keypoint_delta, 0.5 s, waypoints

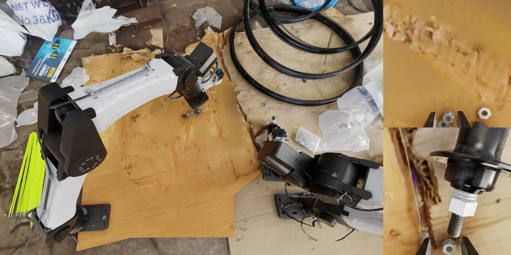R 258 534 63, 2 97 24, 100 -1 -4, 32. L 25 518 307, 23 95 24, 53 8 -84, 22. Camera 547, 1 94 35, 100 -1 0

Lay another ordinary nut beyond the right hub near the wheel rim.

R500500500496500500505500500 L500519500494501501498502493
